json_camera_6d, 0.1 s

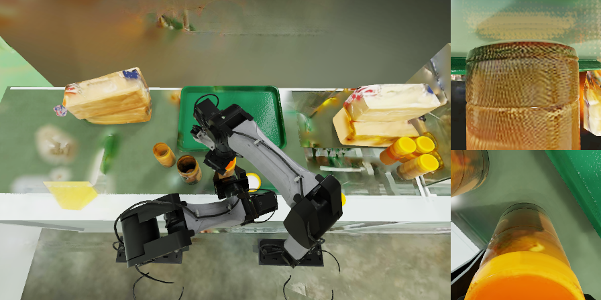R -4 28 712, -3 35 94, 58 -76 30, 74. L 0 67 765, -27 -63 73, -96 26 -13, 60. Camera 813, 2 -39 -92
{"right": {"position": [-0.004, 0.028, 0.712], "rotation": [-0.817, -0.550, 0.176, 0.576, -0.760, 0.300], "gripper": 0.074}, "left": {"position": [0.000, 0.067, 0.765], "rotation": [0.105, 0.730, 0.676, -0.958, 0.257, -0.129], "gripper": 0.060}}

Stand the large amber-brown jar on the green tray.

{"right": {"position": [-0.001, 0.031, 0.713], "rotation": [-0.806, -0.551, 0.216, 0.592, -0.740, 0.321], "gripper": 0.034}, "left": {"position": [0.001, 0.072, 0.768], "rotation": [0.098, 0.752, 0.652, -0.960, 0.244, -0.137], "gripper": 0.020}}
